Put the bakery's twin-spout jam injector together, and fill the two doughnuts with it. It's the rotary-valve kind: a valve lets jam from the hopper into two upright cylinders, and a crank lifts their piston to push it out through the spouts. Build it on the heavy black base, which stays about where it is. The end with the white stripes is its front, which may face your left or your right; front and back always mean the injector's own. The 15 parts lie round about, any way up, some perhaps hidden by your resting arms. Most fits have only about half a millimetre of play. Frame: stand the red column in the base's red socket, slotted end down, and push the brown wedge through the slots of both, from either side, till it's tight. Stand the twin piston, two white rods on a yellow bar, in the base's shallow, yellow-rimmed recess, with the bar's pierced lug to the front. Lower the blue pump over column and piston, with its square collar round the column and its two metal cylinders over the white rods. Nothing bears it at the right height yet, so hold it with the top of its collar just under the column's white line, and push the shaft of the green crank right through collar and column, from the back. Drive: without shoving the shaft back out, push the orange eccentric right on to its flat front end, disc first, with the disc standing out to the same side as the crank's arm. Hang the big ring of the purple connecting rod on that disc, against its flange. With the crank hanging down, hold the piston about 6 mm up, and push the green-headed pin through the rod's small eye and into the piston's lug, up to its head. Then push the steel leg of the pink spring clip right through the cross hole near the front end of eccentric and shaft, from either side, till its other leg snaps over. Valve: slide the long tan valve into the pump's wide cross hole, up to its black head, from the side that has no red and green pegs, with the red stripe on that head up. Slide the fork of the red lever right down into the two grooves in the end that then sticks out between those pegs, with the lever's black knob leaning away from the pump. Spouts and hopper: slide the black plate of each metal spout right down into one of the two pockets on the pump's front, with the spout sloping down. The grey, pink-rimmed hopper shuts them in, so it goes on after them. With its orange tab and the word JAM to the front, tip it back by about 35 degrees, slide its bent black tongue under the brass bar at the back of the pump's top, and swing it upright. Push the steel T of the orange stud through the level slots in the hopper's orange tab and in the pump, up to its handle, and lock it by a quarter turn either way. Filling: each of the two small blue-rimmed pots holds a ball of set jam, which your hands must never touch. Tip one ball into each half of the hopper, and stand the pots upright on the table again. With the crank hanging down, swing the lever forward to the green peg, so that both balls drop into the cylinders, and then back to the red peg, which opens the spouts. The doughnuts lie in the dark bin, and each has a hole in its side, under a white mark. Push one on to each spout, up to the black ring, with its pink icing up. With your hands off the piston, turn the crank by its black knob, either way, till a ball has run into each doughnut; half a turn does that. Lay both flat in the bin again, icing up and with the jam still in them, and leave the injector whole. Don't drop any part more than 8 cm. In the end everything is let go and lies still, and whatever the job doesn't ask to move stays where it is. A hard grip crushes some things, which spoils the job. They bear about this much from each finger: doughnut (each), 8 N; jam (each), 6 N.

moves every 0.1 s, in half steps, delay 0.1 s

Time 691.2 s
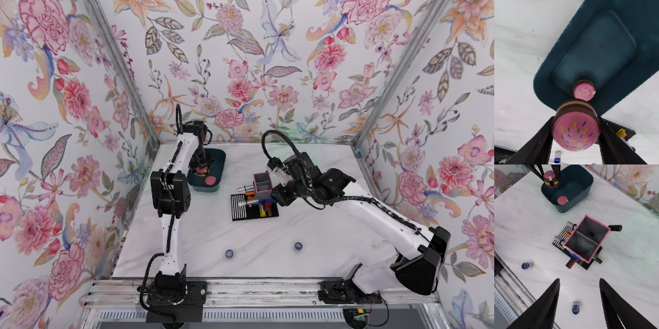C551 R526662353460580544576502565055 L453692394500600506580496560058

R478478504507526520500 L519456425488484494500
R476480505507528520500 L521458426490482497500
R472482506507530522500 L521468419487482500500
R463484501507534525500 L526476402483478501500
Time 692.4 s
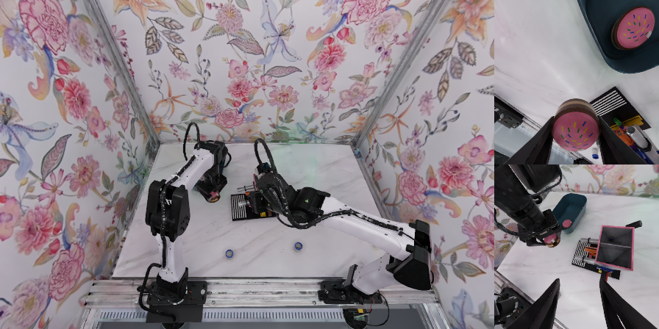C551 R506664348460569560591523535055 L469694364493599492559510580058

R451536518510544530500 L522520529520458503500
R454534515512540526500 L519518528517462502500
R452552509509538526500 L521522527514462499500
R457556513512540529500 L522526529510462497500
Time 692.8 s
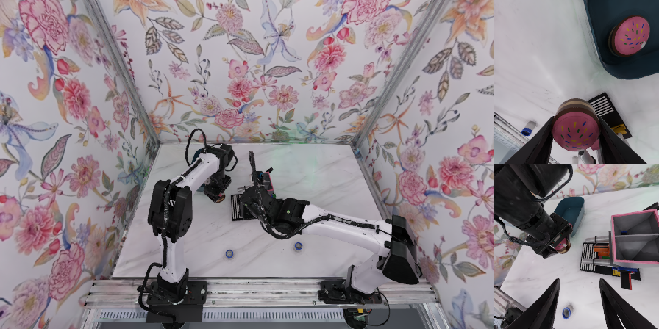C551 R499671348463564567593531522055 L474697368495600502543501590058

R465550517512538529500 L517528525508464497500
R474556515513538527500 L517530525505466496500
R482552516513536527500 L517526522504470495500
R488548517513534527500 L517522519504472495500
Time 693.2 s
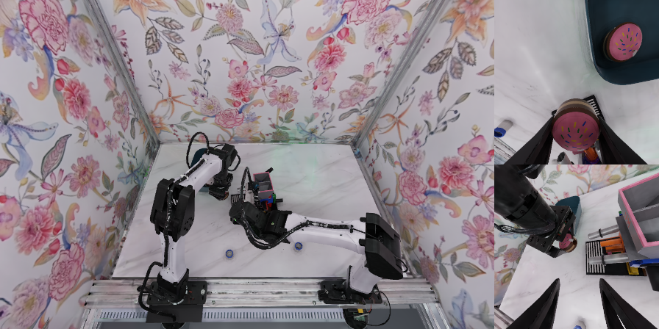C551 R494682348467558574591540509055 L476700372496600506528495596058

R491540514513528523500 L517518515502478496500
R495530514511524522500 L520512510499484496500
R500524513511522517500 L522508506498490497500
R503522510509520516500 L522504506498492497500
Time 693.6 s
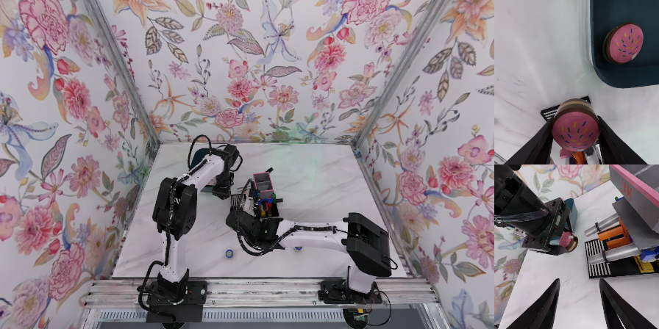C551 R493688349469553579588548502055 L479701374497600508519493598058

R503522508508516511500 L523500507498494497500
R506524505507514510500 L520498507
R506524505508514507500 L518500504
R506526505508514507500 L517502499
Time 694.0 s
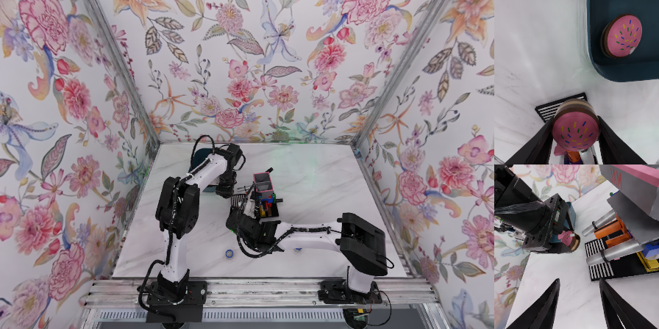C551 R493690350470551581585553498055 L482701376498599510517490598058

R506526505506512505500 L515502496494498499500
R507520502507510502500 L509504496493498500500
R507514502506508501500 L505504494493498500500
R505510504506508501500 L501504494493498500500
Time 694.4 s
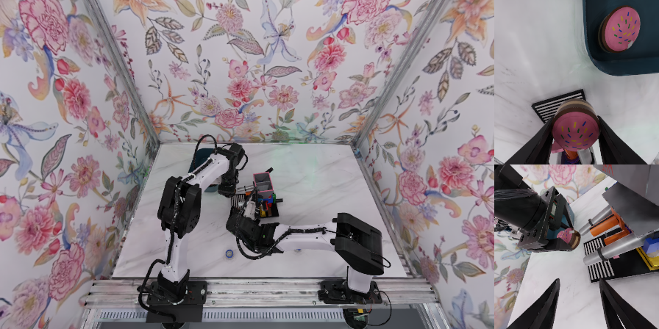C551 R493692350471549582583555496055 L484701376499599511516490598058

R507510502504508499500 L500504493493498500500
R507512502505508496500 L500504493493500500500
R508512501505506496500 L500504493493500500500
R506512501505506496500 L501504494493500500500
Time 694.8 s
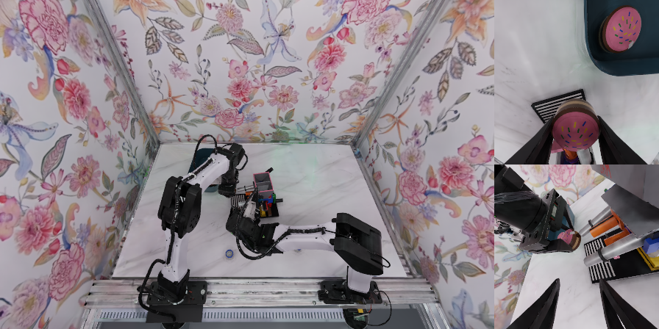C551 R493693350472548583583555496055 L484701376499600509516491598058

R506504501 L499502496
R503500500
hold
hold
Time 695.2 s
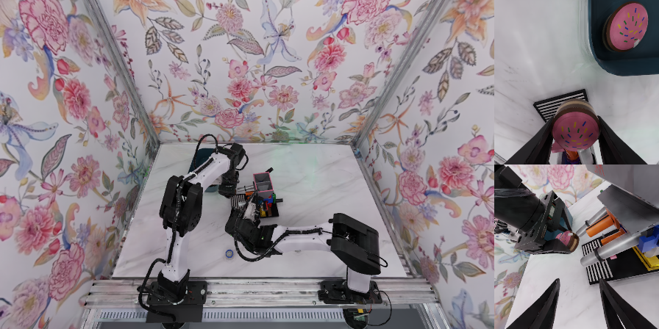C551 R494693351474547584584555495055 L484701375499600507516493599058

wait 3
L506500501
L507502500
L510502500
L513502500
L513502500
L509502498
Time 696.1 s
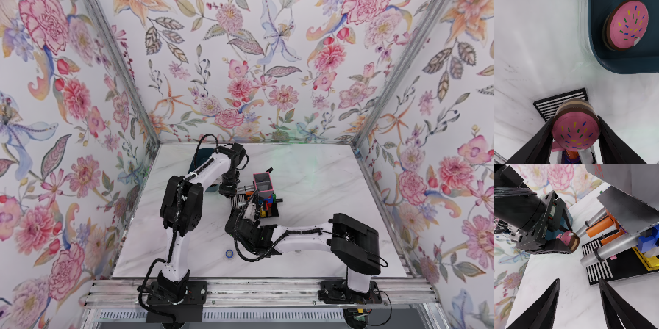C551 R494693351474547585584555495055 L485701376499600507516493598058

L505502496
L503502498
L503502498
L503502498
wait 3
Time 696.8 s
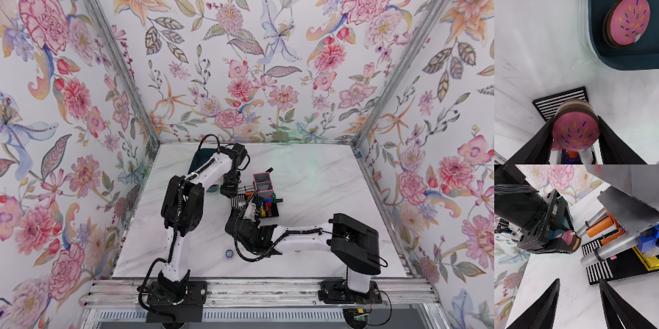C551 R494693351474547585584555495055 L486701375499600507516493599058

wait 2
L503500500
L508498501500500497500
L508498501
L506498501
L504498502
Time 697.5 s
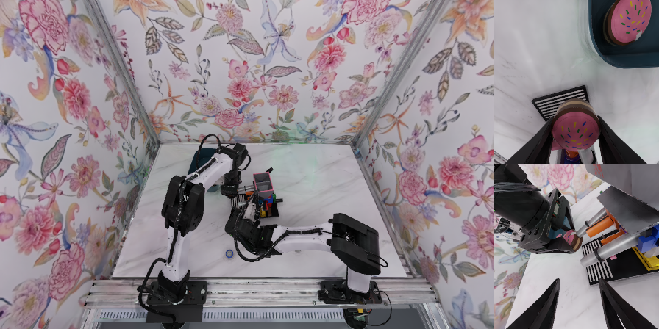C551 R494693351474547585584555495055 L486701375499600507516493599058

L504498502
hold
hold
hold
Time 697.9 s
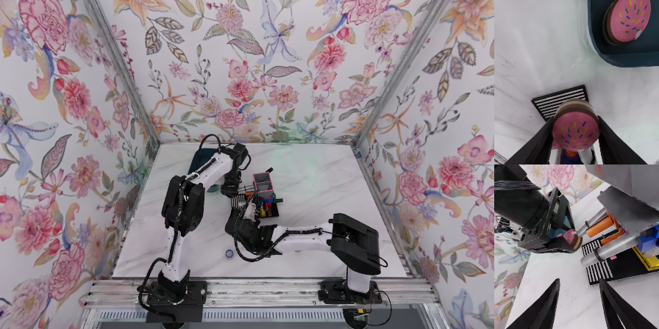C551 R494693351474547585584555495055 L487701375499600507515493599058

L504498499
L506498501
L508498501
L510498500
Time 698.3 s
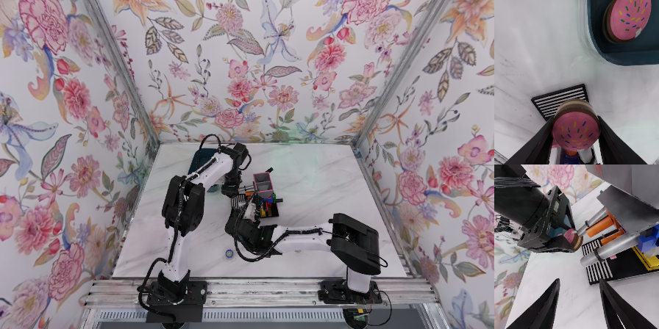C551 R494693350474547584584555495055 L487701376500600507516493599058

L507498500
hold
hold
hold
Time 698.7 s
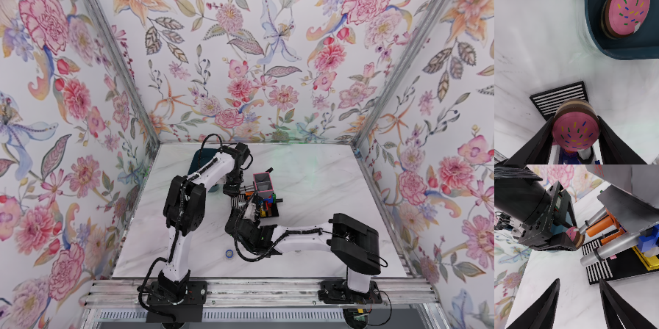C551 R494693350474547584584555495055 L489700376500600507516493598058

hold
L506498501
L513496500
L513496500
L514496499
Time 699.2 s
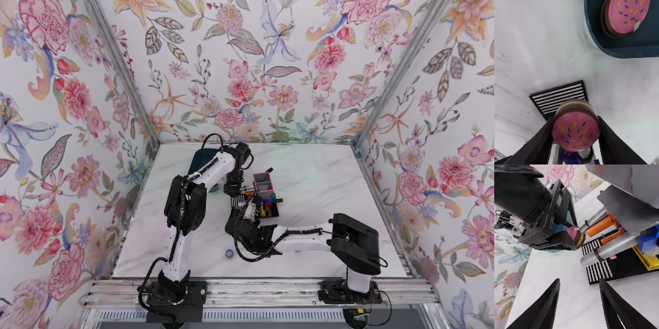C551 R494693350474547584584555495055 L490700376500600507516493598058

L513496500
L511496502
L513496500498498501500
L513496497
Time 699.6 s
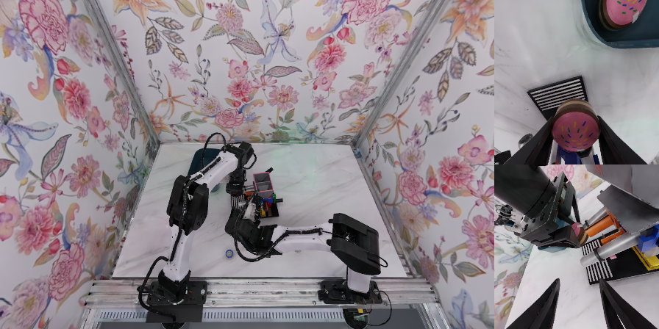C551 R494693350474547584584555495055 L492699376500600507516493599058

L512498499
L508500497
hold
hold
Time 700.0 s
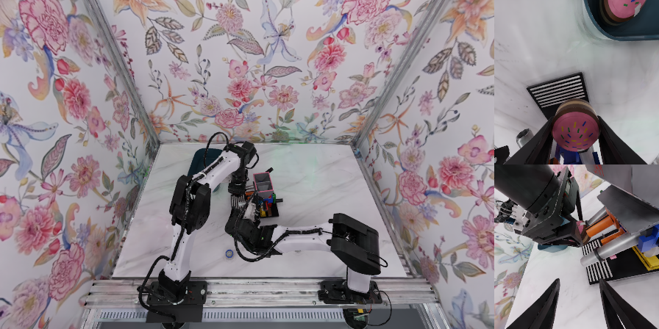C551 R494693350474547584584555495055 L494699376500600506515494599058

hold
L500500500500500500514
L500500500500500500514
L499492498500500500508
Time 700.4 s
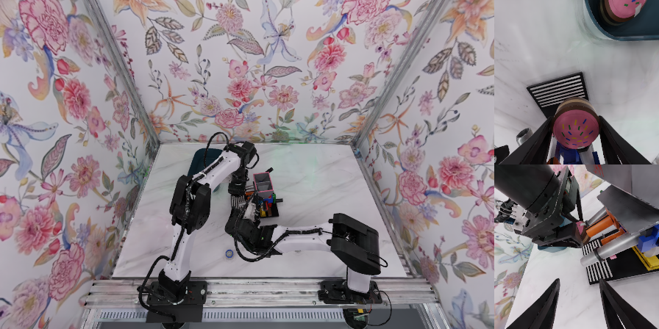C551 R494693350474547584584555495055 L494699376500600506515494599071

L499482498
L498468497
L498460494
L496456491
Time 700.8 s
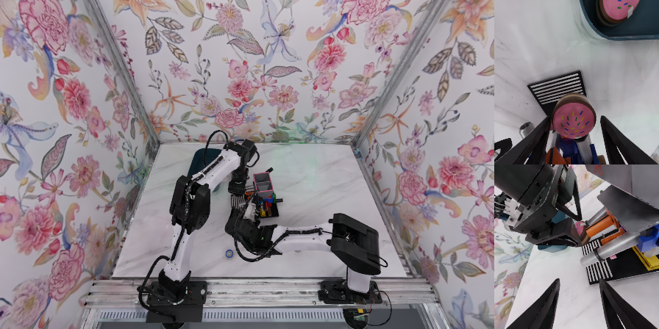C551 R494693350474547584584555495055 L494695377501600508515492599071

L493454488
L493468488
L493486488
L493500488
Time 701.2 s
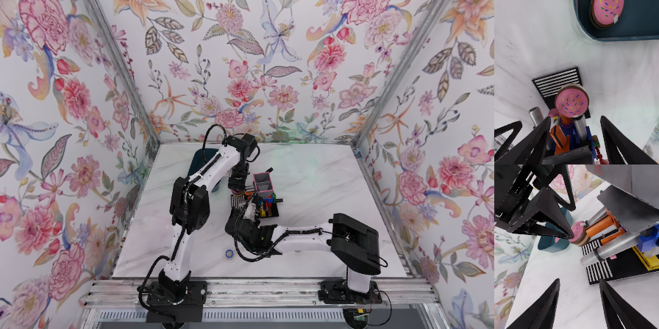C551 R494693350474547584584555495055 L494689376501600508515492599071

L494502492
L496502495
L498502497
hold
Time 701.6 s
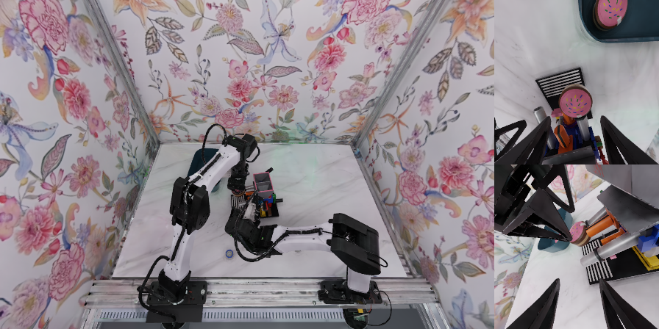C551 R494693350474547584584555495055 L494689376500600507515493599071

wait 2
L479488509503514498500
L461476518505528496500
L450468523508542494500
L441458528510550493500
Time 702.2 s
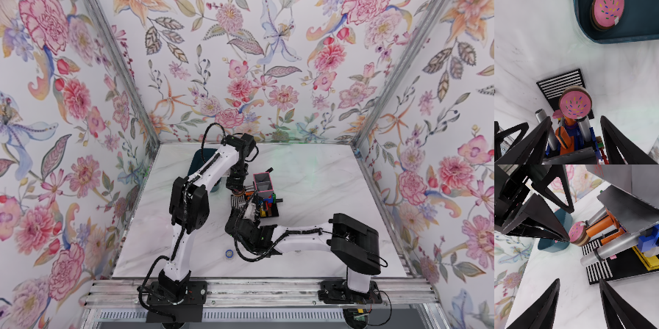C551 R494693350474547584584555495055 L491689377501600506522494597071

L447452523512556493500
L457448520514562492500
L463450518515564493500
L466454518516564495500
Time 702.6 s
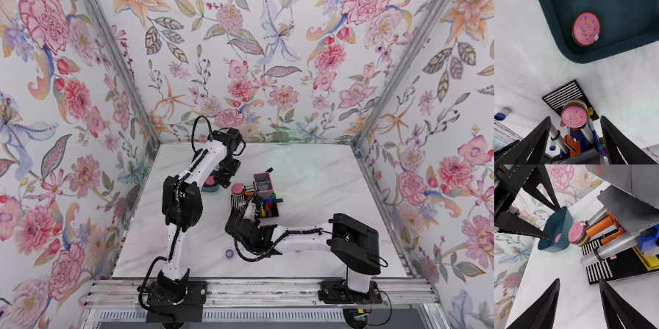C551 R494693350474547584584555495055 L482686380505600507545492589071

L467456520516564495500
L470454523519564495500
L473456523519564495500
L474458525520564497500
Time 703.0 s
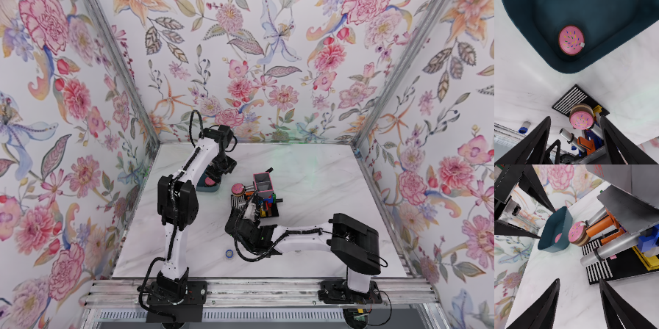C551 R494693350474547584584555495055 L477685383508599507567489573071

L475460524520562497500
L478464524519562498500
L478468524519562498500
L479474526517562499500
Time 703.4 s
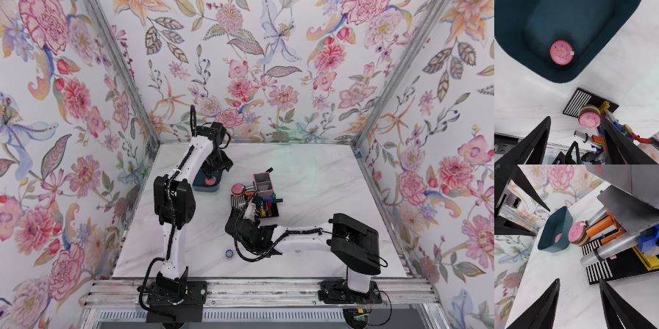C551 R494693350474547584584555495055 L473683385511599509584486552071

L481484525516562501500
L482490526516562501500
L485500527514562502500
L485506529511562502500
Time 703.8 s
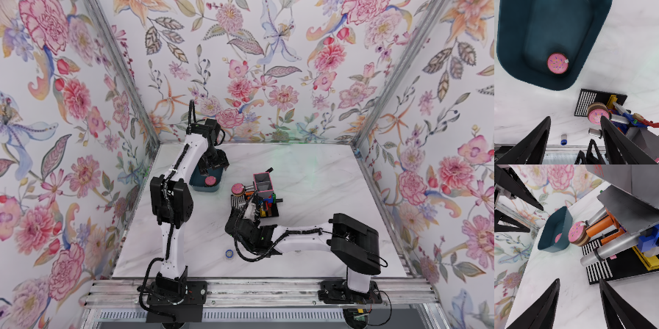C551 R494693350474547584584555495055 L469681387513599510595485527071

L486510531511562502500
L486508531511562502500
L488510527511562502500
L488508527513562500500
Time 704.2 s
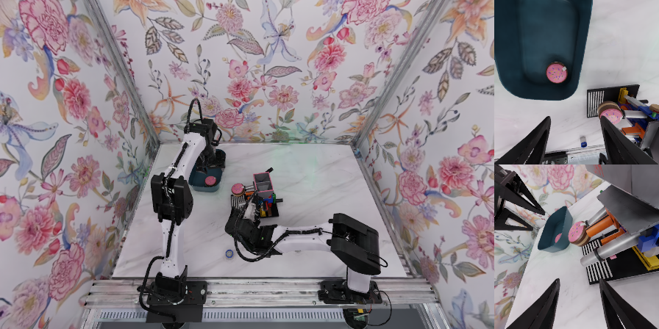C551 R494693350474547584584555495055 L467684390514599508599486499071

L489510526513562500500
L488512527513562500500
L491514527513562500500
L491514527512562499500
